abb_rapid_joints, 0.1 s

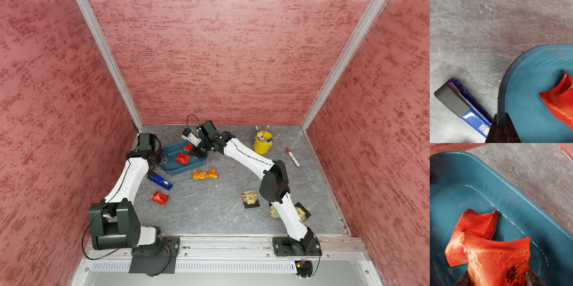R joints 46 134 131 -43 -13 -13, 401 166 177, 29 63 -72, 90 -43 -1, 45. L joints 4 80 62 -41 1 -19, 350 323 158, 51 2 -86, 34 -93 18, 3. Camera -117 59 884, 62 -1 -78, 0 -100 1
T_ROB_R: MoveAbsJ [46.1,134.3,130.5,-42.8,-13.0,-13.3], vmax, fine, tool0;
T_ROB_R: g_MoveTo 44.6;
T_ROB_L: MoveAbsJ [4.0,79.6,61.7,-40.9,0.8,-19.3], vmax, fine, tool0;
T_ROB_L: g_MoveTo 3.5;

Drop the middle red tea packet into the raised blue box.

T_ROB_R: MoveAbsJ [46.0,134.2,131.4,-43.7,-13.0,-13.3], vmax, fine, tool0;
T_ROB_R: g_MoveTo 74.0;
T_ROB_L: MoveAbsJ [4.1,79.6,61.8,-41.0,0.5,-19.5], vmax, fine, tool0;
T_ROB_L: g_MoveTo 0.0;
